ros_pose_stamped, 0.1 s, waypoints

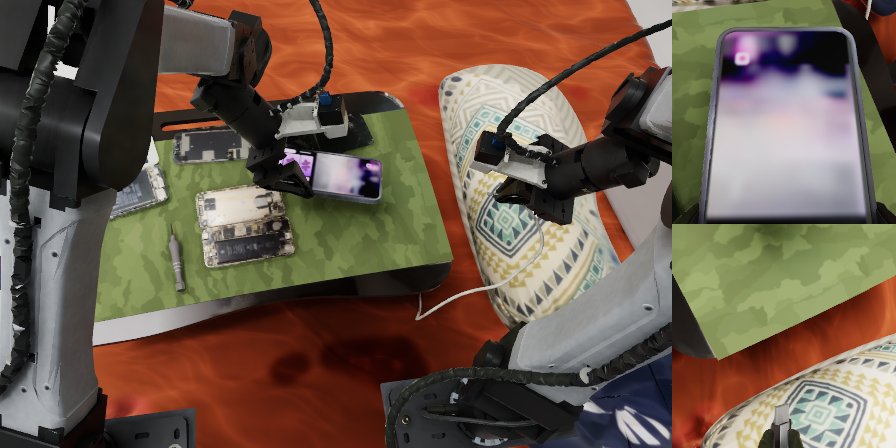R 266 -318 132, 27 33 -91, 92 -38 13, 8. L 352 -56 98, -26 -62 -74, -96 23 15, 80. Camera -14 -4 689, 42 -12 -90, -13 -99 7
right_pose: {position: {x: 0.2662, y: -0.3184, z: 0.1322}, orientation: {x: -0.804, y: -0.553, z: -0.208, w: 0.062}}
right_gripper: {position: 0.0081}
left_pose: {position: {x: 0.3516, y: -0.0562, z: 0.0977}, orientation: {x: 0.598, y: -0.717, z: 0.163, w: 0.320}}
left_gripper: {position: 0.0800}

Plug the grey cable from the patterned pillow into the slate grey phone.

right_pose: {position: {x: 0.2886, y: -0.2669, z: 0.0878}, orientation: {x: -0.739, y: -0.615, z: -0.271, w: -0.042}}
right_gripper: {position: 0.0000}
left_pose: {position: {x: 0.3470, y: -0.0936, z: 0.0728}, orientation: {x: 0.597, y: -0.715, z: 0.177, w: 0.318}}
left_gripper: {position: 0.0390}
